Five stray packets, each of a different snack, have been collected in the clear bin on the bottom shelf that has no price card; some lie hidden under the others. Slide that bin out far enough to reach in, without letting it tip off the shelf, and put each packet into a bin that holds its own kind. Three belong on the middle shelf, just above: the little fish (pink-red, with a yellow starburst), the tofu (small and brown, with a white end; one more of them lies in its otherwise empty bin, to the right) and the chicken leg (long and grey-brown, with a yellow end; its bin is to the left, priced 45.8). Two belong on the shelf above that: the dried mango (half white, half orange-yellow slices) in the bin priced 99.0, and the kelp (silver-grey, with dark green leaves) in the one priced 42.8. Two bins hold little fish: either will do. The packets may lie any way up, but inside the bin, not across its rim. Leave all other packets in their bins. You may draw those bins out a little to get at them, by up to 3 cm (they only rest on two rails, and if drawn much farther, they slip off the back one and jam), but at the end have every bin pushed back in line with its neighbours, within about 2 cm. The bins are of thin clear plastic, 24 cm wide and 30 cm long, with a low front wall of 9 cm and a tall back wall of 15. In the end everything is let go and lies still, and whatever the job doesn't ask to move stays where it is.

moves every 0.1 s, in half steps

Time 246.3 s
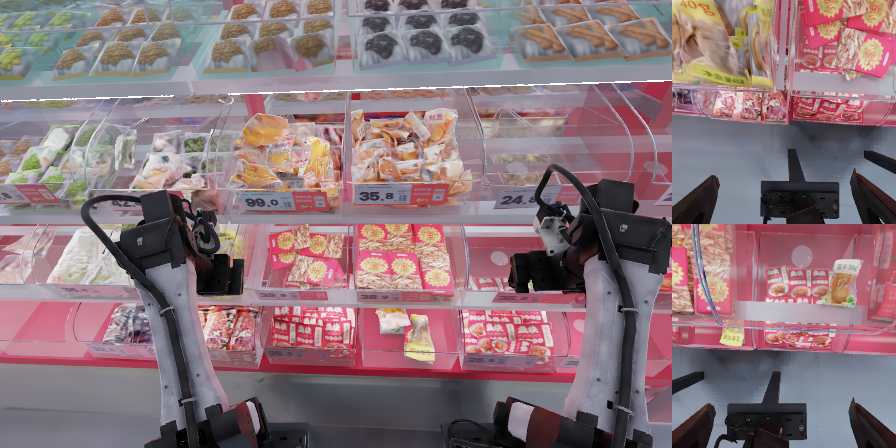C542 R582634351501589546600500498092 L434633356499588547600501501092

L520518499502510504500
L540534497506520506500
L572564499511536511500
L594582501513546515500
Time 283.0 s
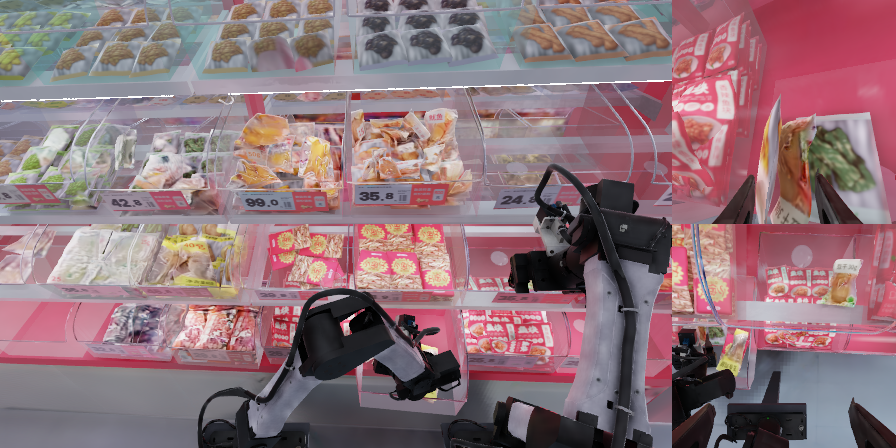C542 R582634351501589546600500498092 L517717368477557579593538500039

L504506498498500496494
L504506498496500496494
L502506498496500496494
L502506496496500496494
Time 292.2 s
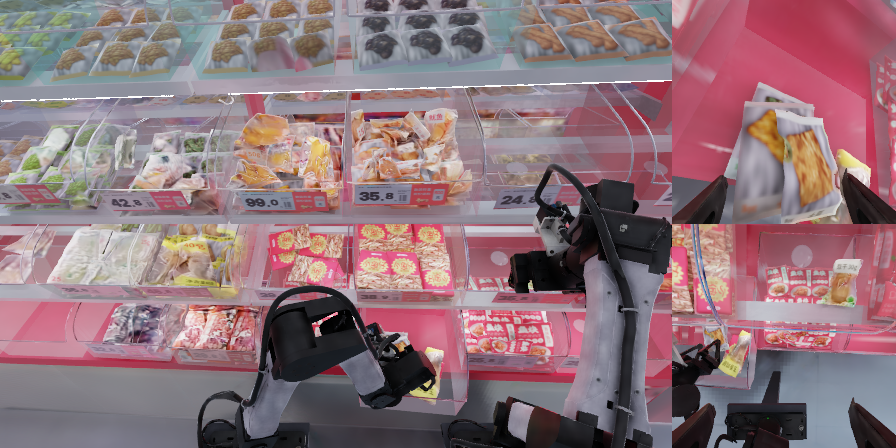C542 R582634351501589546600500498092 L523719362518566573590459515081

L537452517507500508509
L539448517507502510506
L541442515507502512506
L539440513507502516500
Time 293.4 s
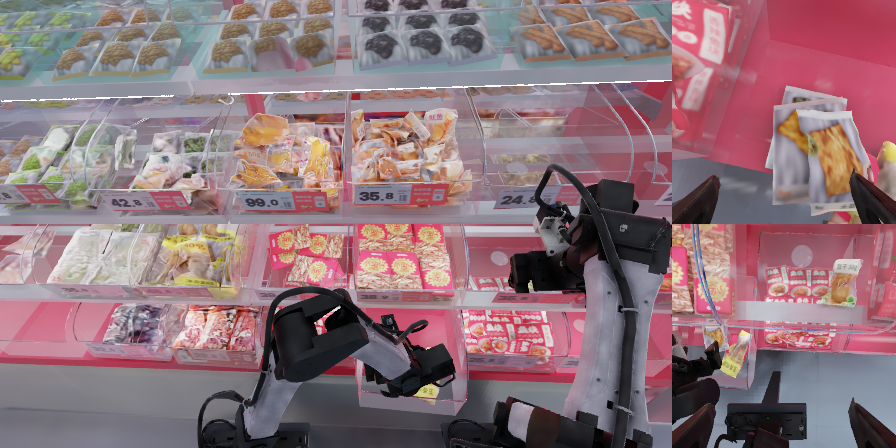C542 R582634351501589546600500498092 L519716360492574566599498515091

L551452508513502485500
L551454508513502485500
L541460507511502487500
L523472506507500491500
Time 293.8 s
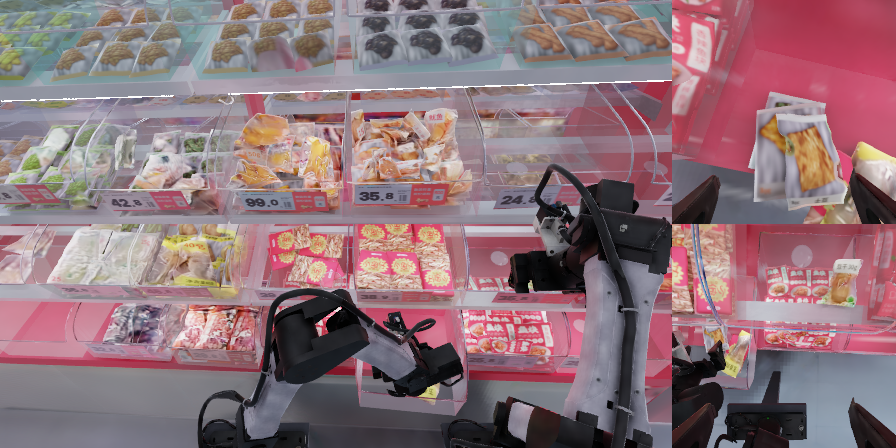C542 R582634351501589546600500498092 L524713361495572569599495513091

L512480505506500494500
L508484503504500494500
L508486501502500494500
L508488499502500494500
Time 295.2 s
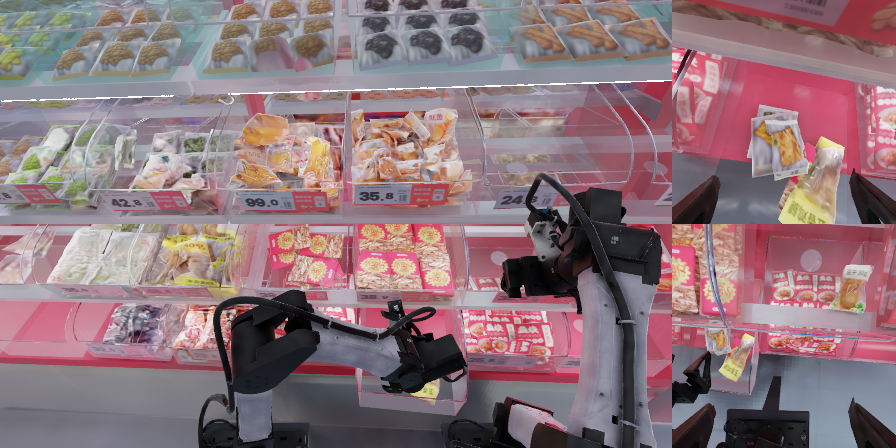C542 R578638352499586551600499503092 L524690355507569572599485505091

R422592502520496499500 L411404460499530518500
R416612496516502501500 L376426479493528521500
R423614493514510503500 L355446492490528523500
R430620497514516503500 L337478498486524525500
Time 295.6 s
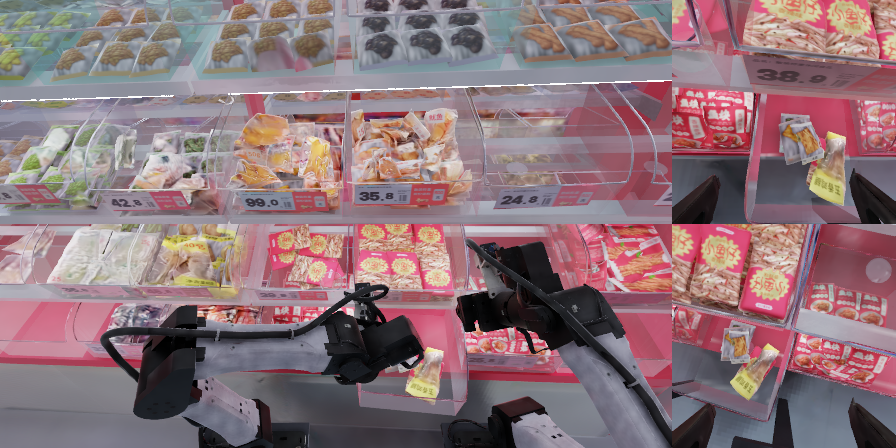C542 R559656352490579561598498519092 L504671352514568572599485494091

R432618499516518501500 L331500498484522527500
R432626503516520497495 L343516493484522527500
R432634507516520495495 L355522490484522525500
R443640514514520495491 L385530488486522525500
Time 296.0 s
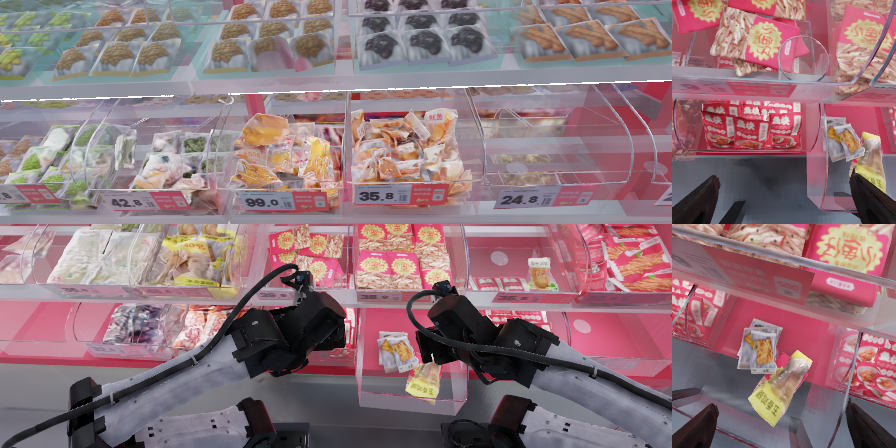C542 R541678352486574566597498523086 L477665354514569571599487494091

R453642517514516495494 L411538484484524525500
R474632524510512495500 L447552484480524528500
R490624525506508494500 L471560484476524528500
R498604524504504494500 L487558485478522524500
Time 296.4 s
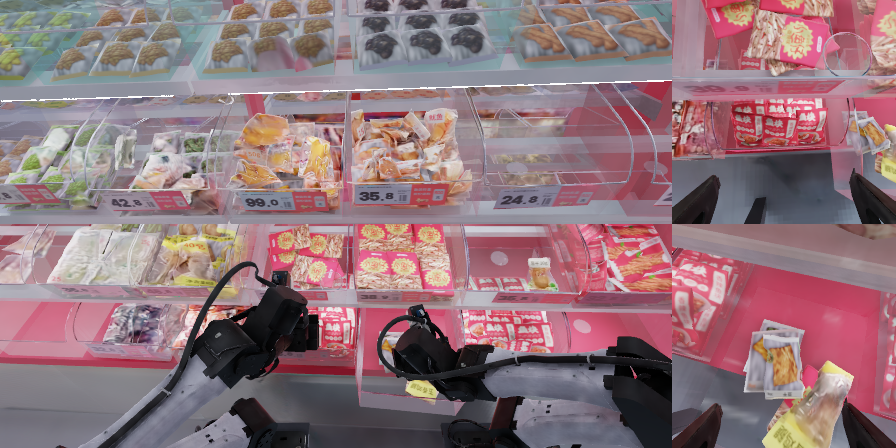C542 R531700356485570570598500521082 L466665354512571569599494489091

R501588520501498492500 L489550485479518518500
R509560515499498492500 L495544486483514513500
R509544509497496492500 L497542486485510511500
R508528505 L499540488485508509500
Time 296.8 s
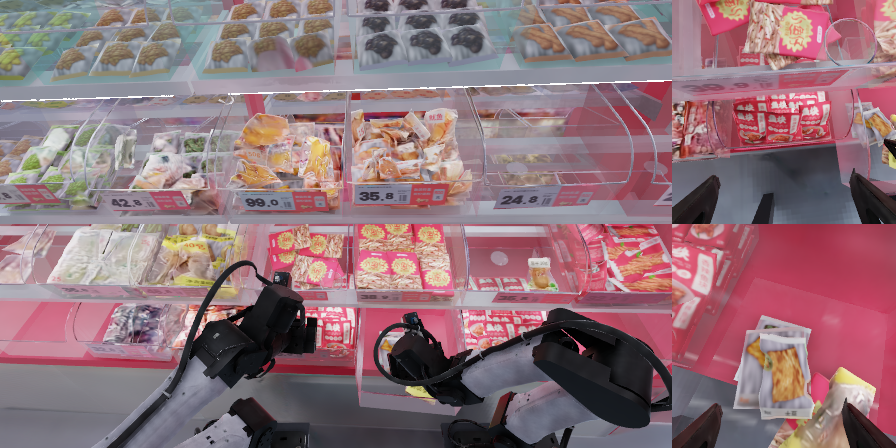C542 R530709359484569570598500522082 L466666353512573567599497485091

R508522503498498496500 L497540488485506509500
R510516499 L497540488485506509500
R510514497 L497540488485504509500
R512510497 L499532492488504507500
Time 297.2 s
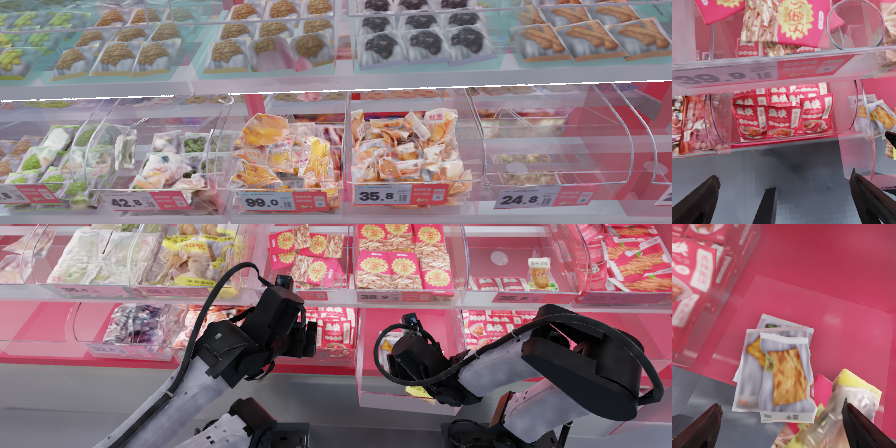C542 R530710359484570570597500523082 L465669352512576564599499484091

R512510499 L500522496492502505500
R510508499 L500512498
R512508499 L500504500
R510508497
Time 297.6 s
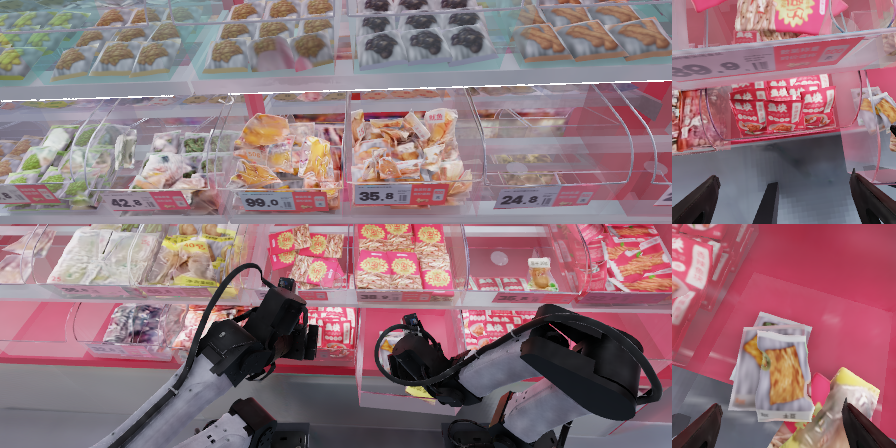C542 R530711359485570570597499523082 L466671352511577562598500483091

R506504500
hold
hold
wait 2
R495516510502498500494
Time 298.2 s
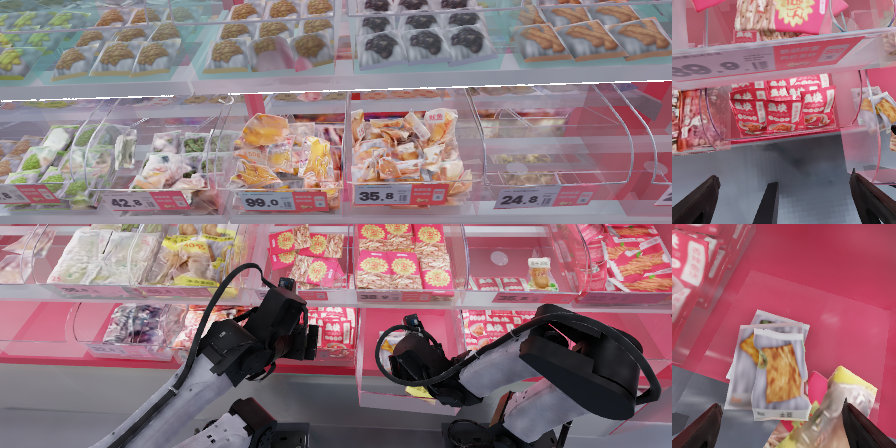C542 R531711360484569570597499522081 L466671352511578562598500483091

R492534523506498502494
R497546520502496496495
R505550512497496492500
R499538512498496494500
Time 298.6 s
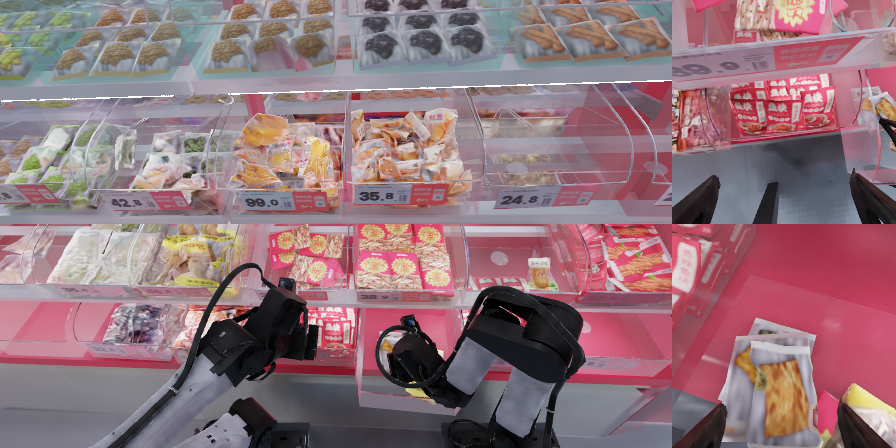C542 R529717364484567572597500523075 L466671352511578562598500483091

R497532510498496496500
R495522510
R493514511
R491506509
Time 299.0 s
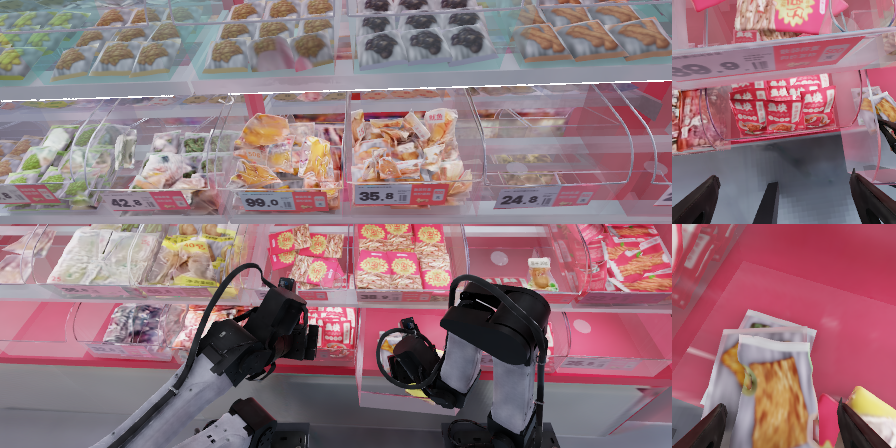C542 R530721365484568571597498523075 L466671352511578562598500483091

R488500507
R490498507
R488496507
R490498507
R488496507
R490496507
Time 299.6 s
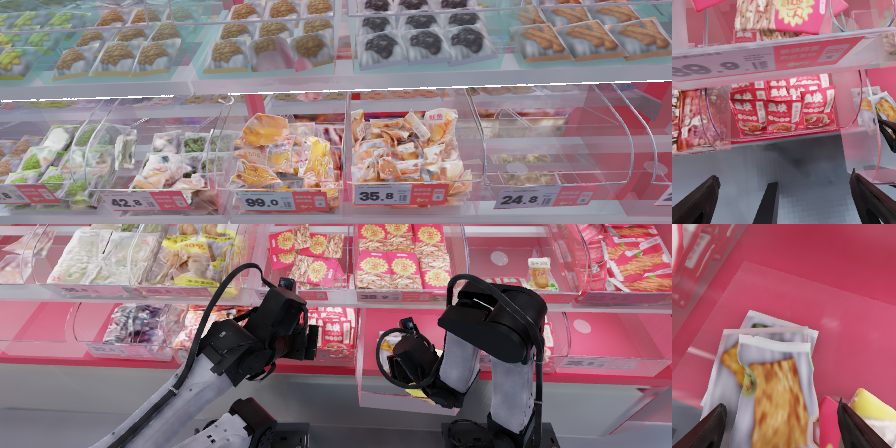C542 R530721365484568571597498524075 L466671352511578562598500483091

R492498505
hold
hold
hold
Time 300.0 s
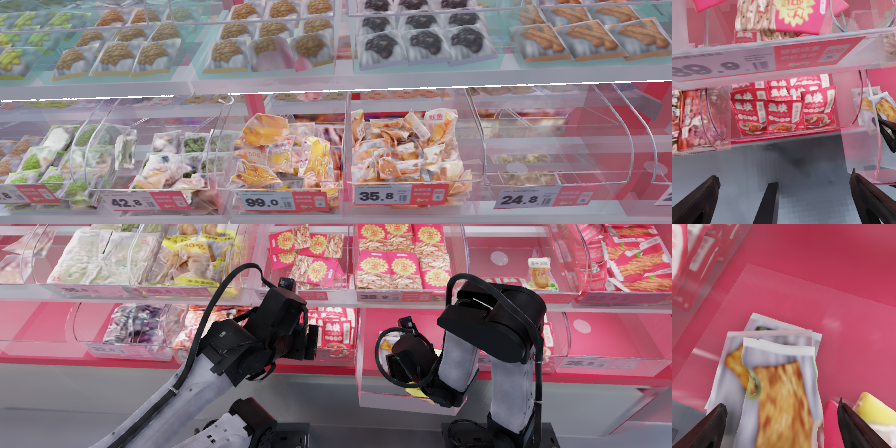C542 R529721366483568571597499524075 L465671352511577562599500483091

hold
R500498500500500500495
R500498500500500500495
R500498500500500500494
R500498500500500500494
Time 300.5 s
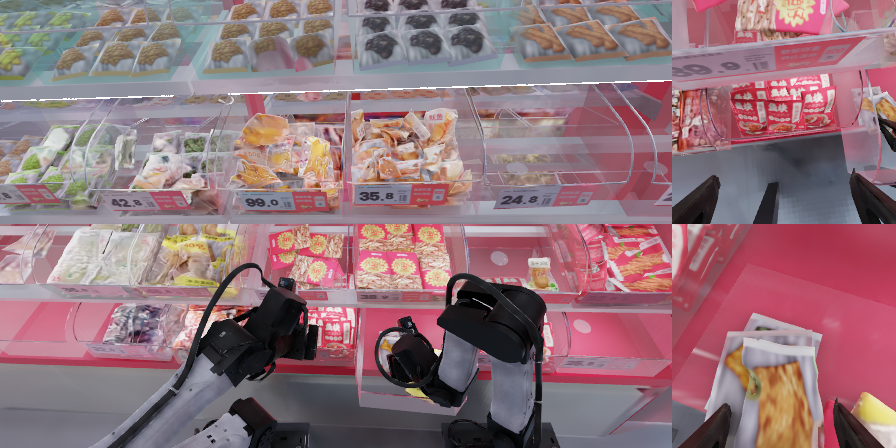C542 R529721366483568571597498524068 L465671352511577562599500483091

R500498502500500500494
R500498500500500500494
R500498500500500500494
R500498500500500500494
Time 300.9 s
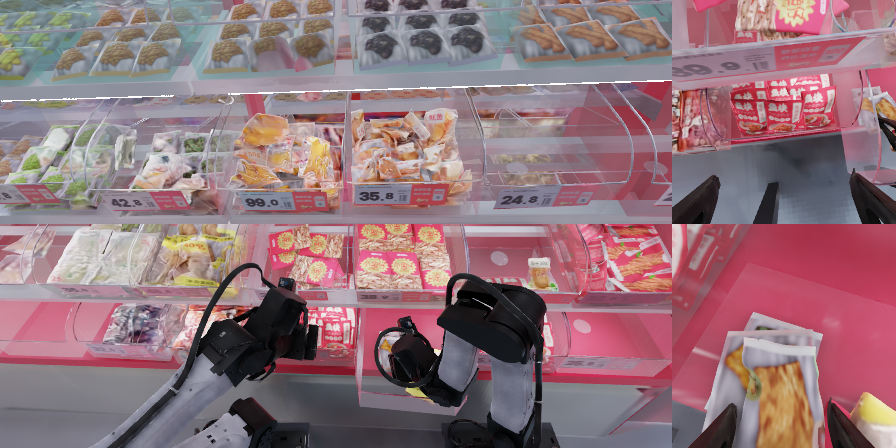C542 R529722366483569571597498524060 L465671352511577562599500483091

R500498502500500500494
R500498502500502500494
R502498502502502500494
R502498502502502500494
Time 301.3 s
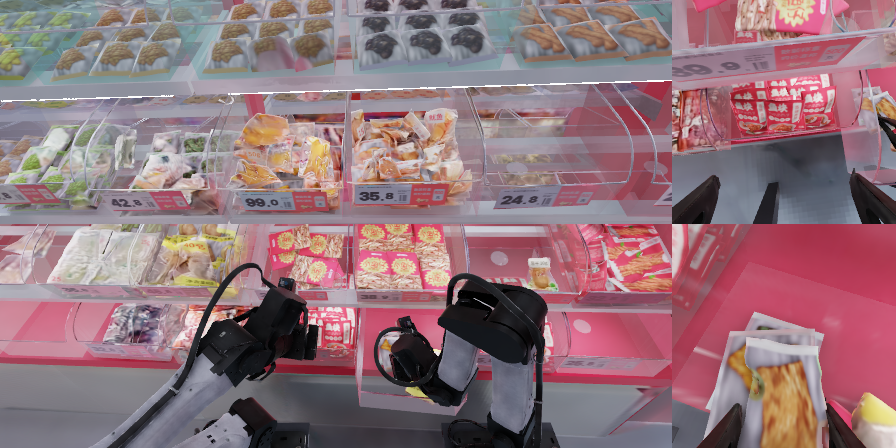C542 R529722366483569570597498525053 L465671352511577562599500483091

R502498502502502500494
R502498502502502500494
R502498500502502500494
R502498500502502500495
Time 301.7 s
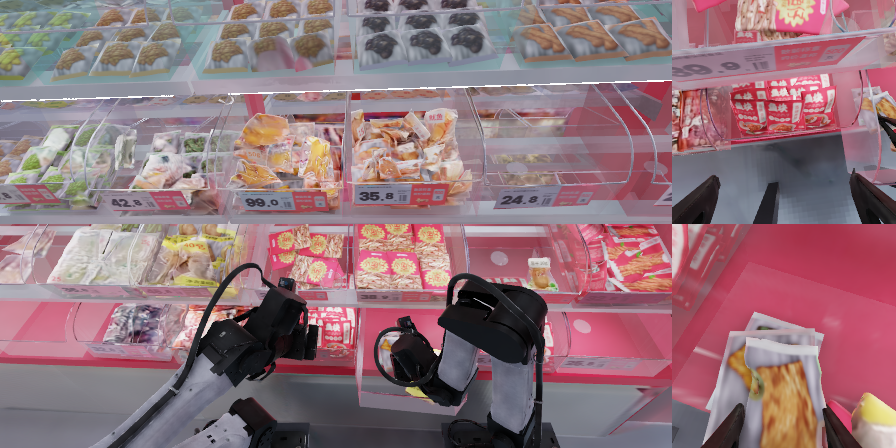C542 R529722366483569571597498525050 L465671352511577562599500483091

R502498500502502500495
R497472490504500504507
R492446478505496508500
R496434470505498508500
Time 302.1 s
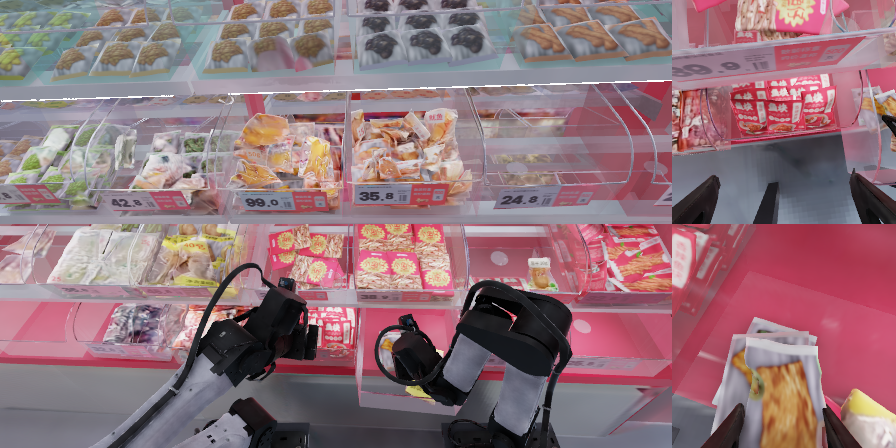C542 R529716364483567572597498524050 L465671352511577562599500483091

R498440466503498508500
R506468468498500502500
R510488471496500498500
R513502479496502496500
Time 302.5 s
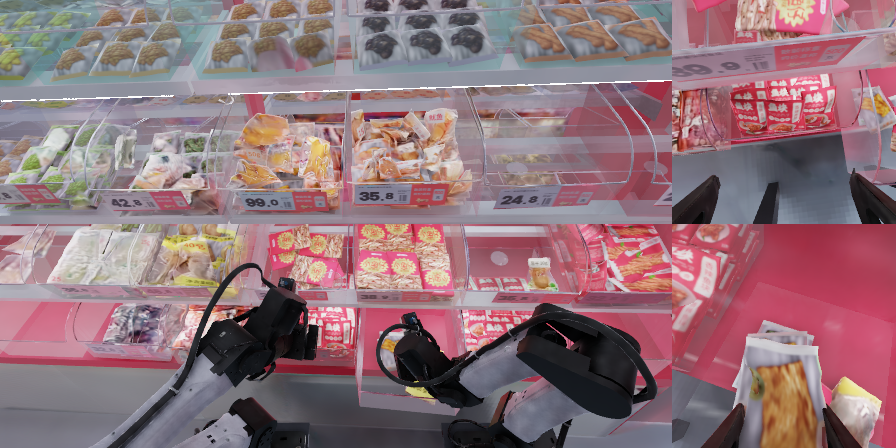C542 R530709361482567572597499525050 L465671352511577562599500483091

R513504485496504496500
R509504489
R505504492
R500504494
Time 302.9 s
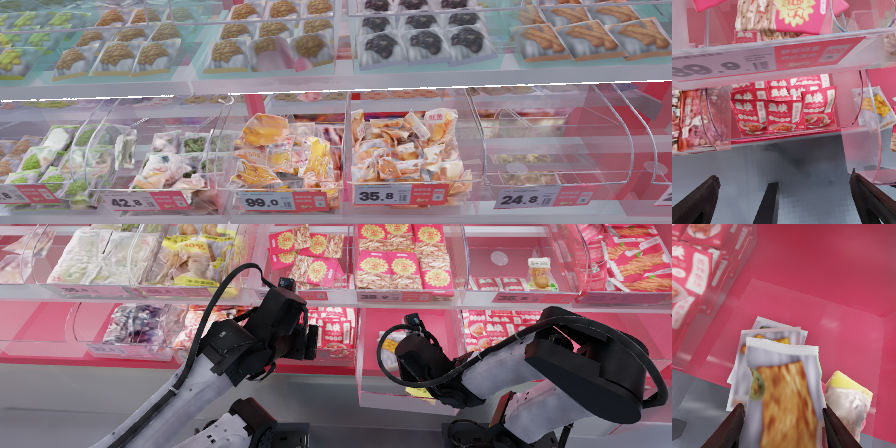C542 R531709360485568572597498523050 L465671352511577562599500483091

R499504492
R499506492
R499506492
R500504494
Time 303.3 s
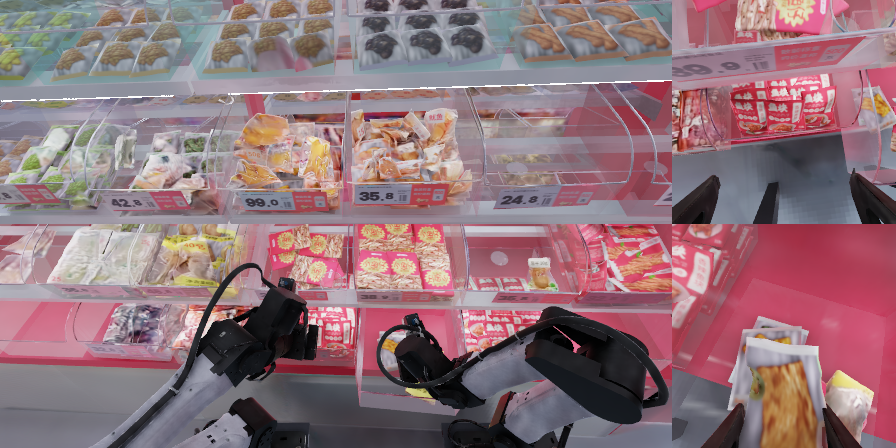C542 R531710360484568572597498523050 L465671352511577562599500483091

R502504494
R502504496
hold
hold
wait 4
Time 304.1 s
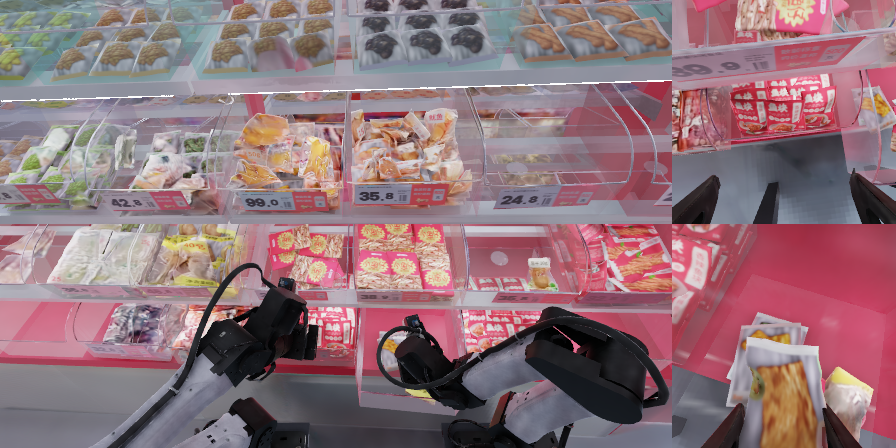C542 R531710359485568571597498523050 L465671352511577562599500483091

R502472498501504510500
R508444495503510518500
R522404492504520532500
R533384490505528540500
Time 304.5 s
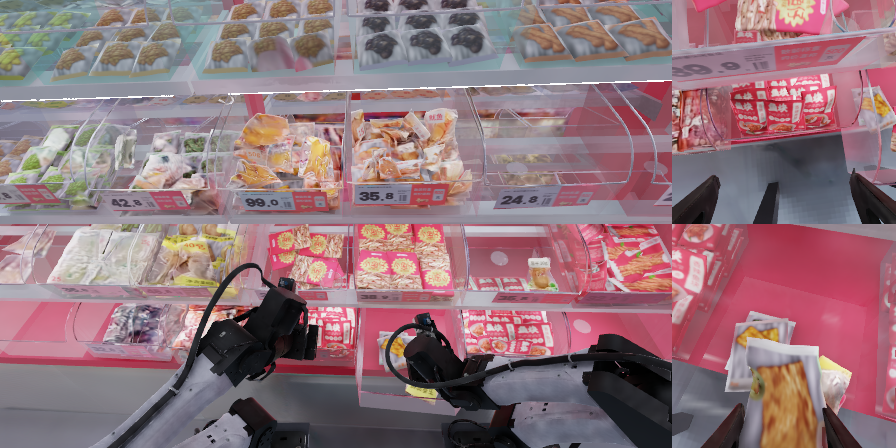C542 R537703355486569571598502518050 L465671352511577562599500483091

R544354493510536551500
R548334495512542561500
R566330499513548565500
R576332501513550565500
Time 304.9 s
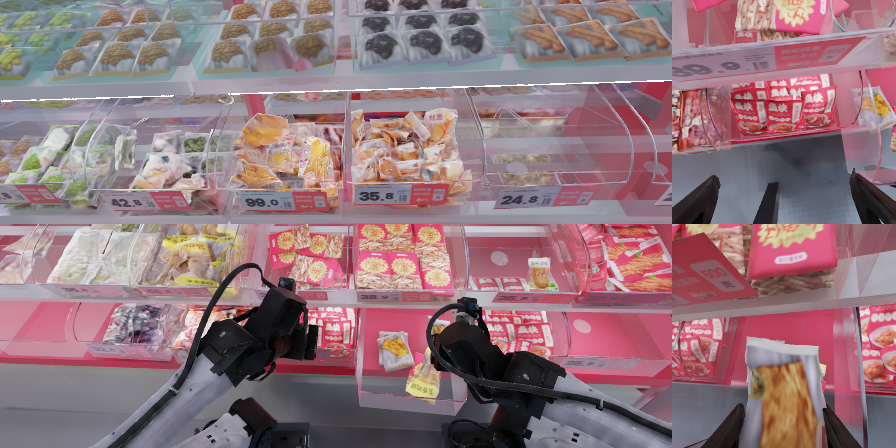C542 R548680353485561578596528497050 L465671352511577562599500483091

R574354503510544561500
R566372503510536555500
R557404512503528548500
R543422517499520542500
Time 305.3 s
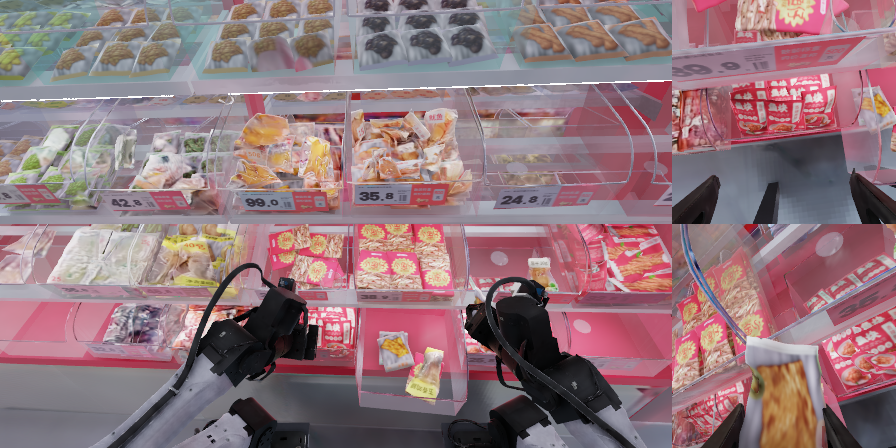C542 R565661355497553585578554469050 L465671352511577562599500483091

R538426531501512542500
R535426548505510546500
R544432583512512553500
R548434609518514559500
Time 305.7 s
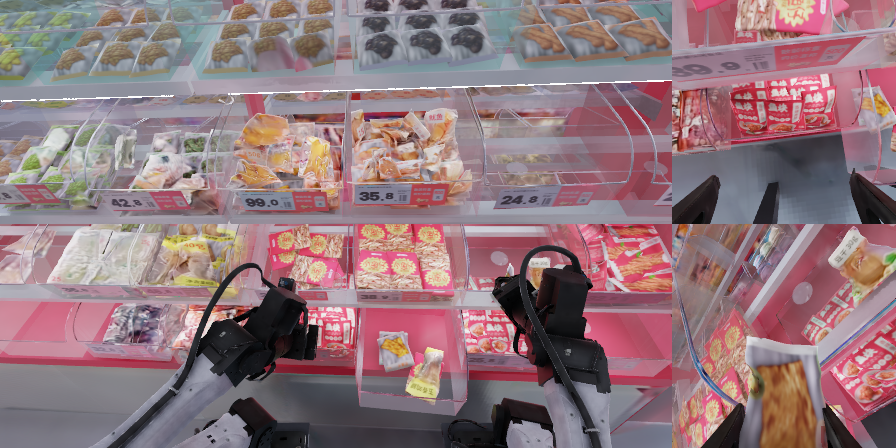C542 R578652365503549587556571458050 L465671352511577562599500483091

R537474628516516559500
R528508636514518559500
R519532625509516543500
R514558611502516532500
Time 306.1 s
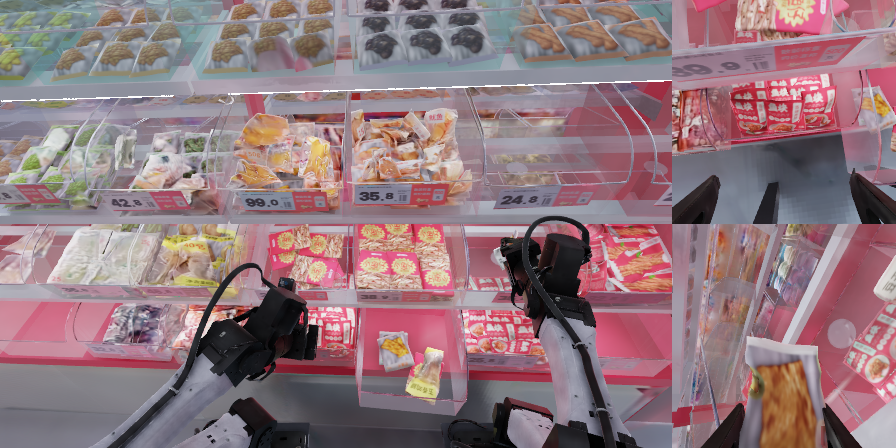C542 R585651388501539592534587463050 L465671352511577562599500483091

R513566593499512510500
R518570581497512492500
R520574557491508481500
R521584537482504475500
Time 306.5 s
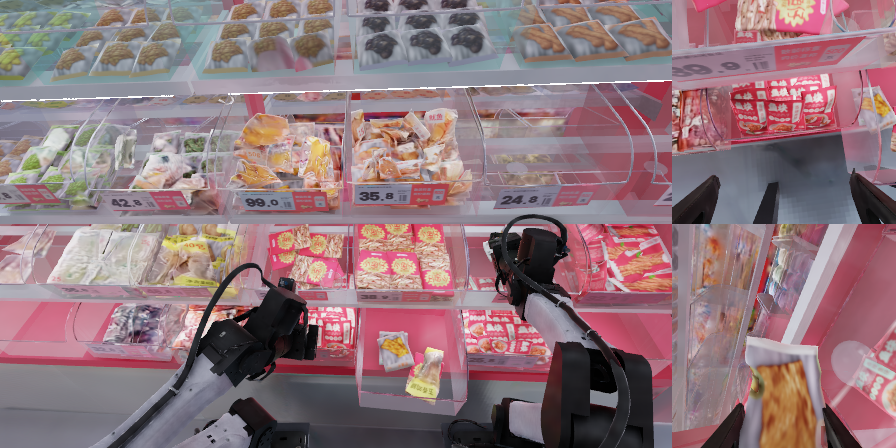C542 R586662401505540591533586461050 L465671352511577562599500483091

R517560519486502475500
R513530509492498476500
R508516505495498482500
R506516506495498486500
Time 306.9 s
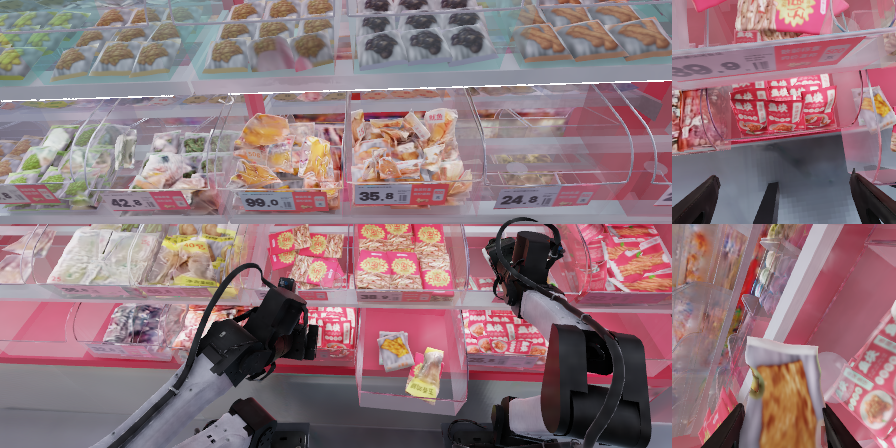C542 R588667403509544590540581457050 L465671352511577562599500483091

R502514506495498490500
R502512506497498492500
R500508504498496494500
R500510504498496494500
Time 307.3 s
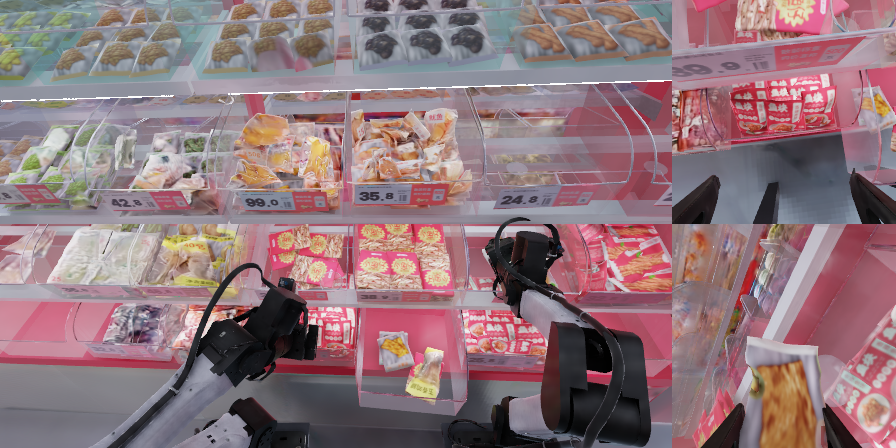C542 R588667403510544589542580456050 L465671352511577562599500483091

R500510504498498496515
R500510504498498496515
R500508502498498496508
R500506500
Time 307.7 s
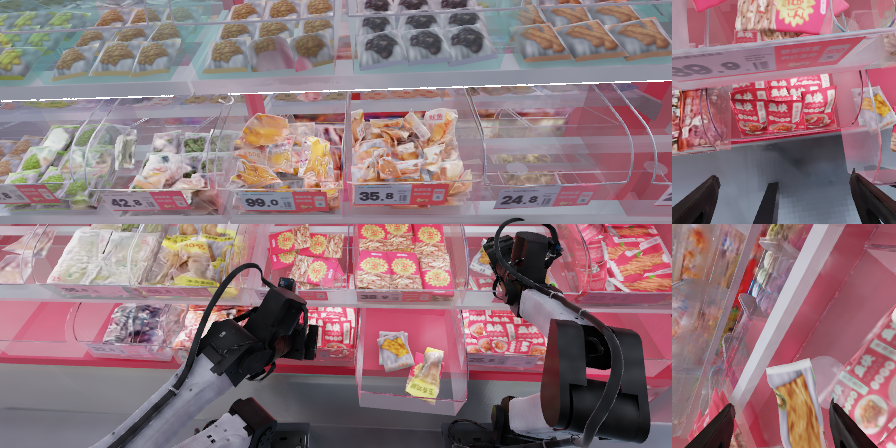C542 R588668403510544589543579456064 L465671352511577562599500483091

hold
hold
R500480494506498500500
R499456490514498501500
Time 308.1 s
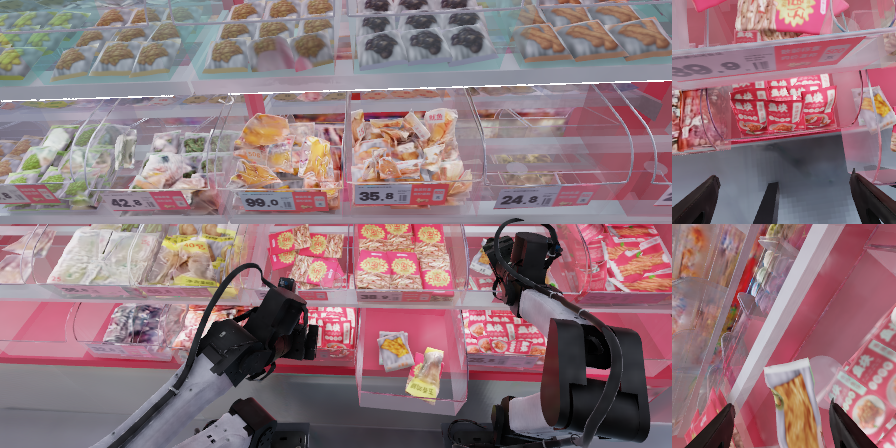C542 R588668403510544589544578456064 L465671352511577562599500483091

R499454488516496501500
R497458490516496501500
R497474492510496503500
R499480492506496504500
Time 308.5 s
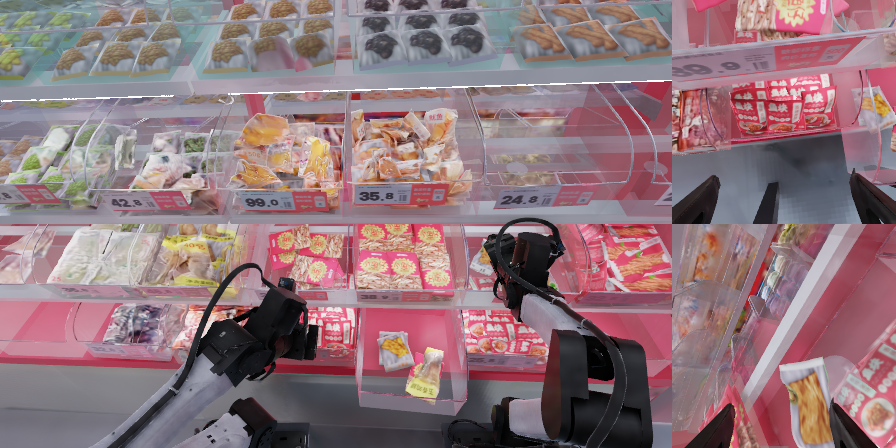C542 R587664402509539592545580461064 L465671352511577562599500483091

R500480494506498504500
R502480494506498502500
R502484494
R502484496
R502484496
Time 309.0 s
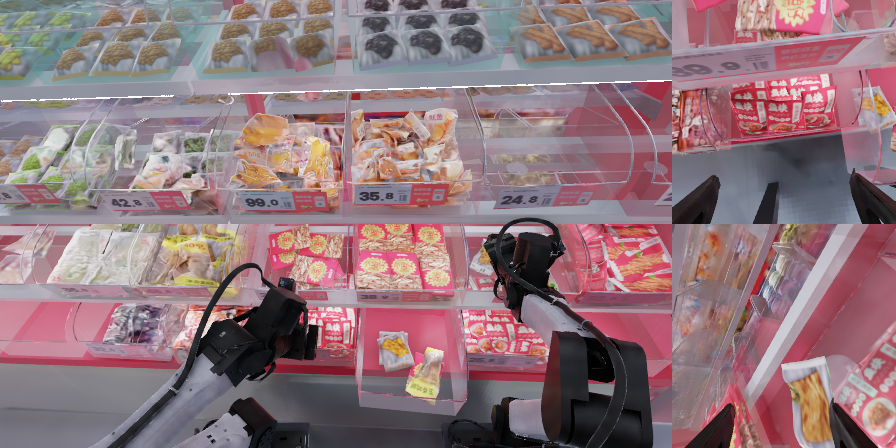C542 R587664402509539592545581462064 L465671352511577562599500483091

R502484496
R504486496
R502492498
hold
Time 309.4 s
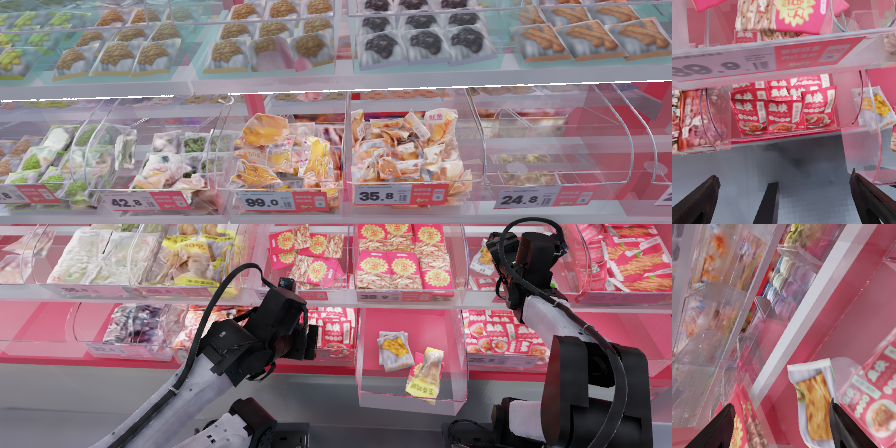C542 R588662402508537593545582464064 L465671352511577562599500483091

hold
hold
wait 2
R490478507507504512500 L528500500498502500500
R481456511514506521500 L558500502
